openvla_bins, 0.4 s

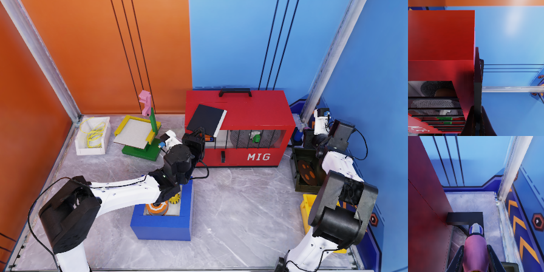R 404 -16 916, -2 -37 93, 100 0 2, 27. L -9 -16 805, 33 -72 61, 1 -64 -76, 6. Camera 873, 0 -65 -76

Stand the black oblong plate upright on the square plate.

128 128 128 128 128 128 42 128 117 114 128 128 128 0
